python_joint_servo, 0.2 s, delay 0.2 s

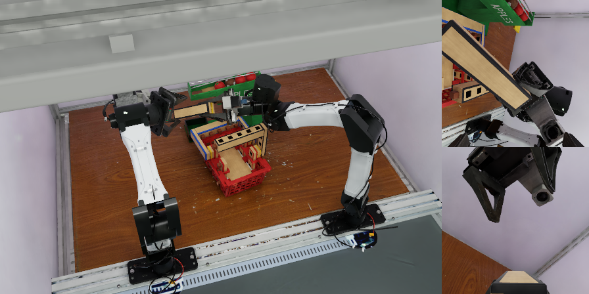R joints 44 97 67 37 -44 -35, 283 109 330, 7 100 7, 76 -10 64, 31. L joints 4 66 86 -65 54 -51, 250 184 377, 46 -79 -41, 21 -36 91, 71. Camera -598 311 1164, 65 -19 -74, -27 -96 1
right.servo_j([0.764, 1.691, 1.169, 0.642, -0.769, -0.611])
right.gripper.move(0.031)
left.servo_j([0.061, 1.146, 1.498, -1.137, 0.950, -0.886])
left.gripper.move(0.071)

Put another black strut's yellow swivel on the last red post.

right.servo_j([0.794, 1.646, 1.109, 0.771, -0.724, -0.873])
right.gripper.move(0.000)
left.servo_j([0.094, 1.169, 1.515, -1.177, 1.049, -1.014])
left.gripper.move(0.072)
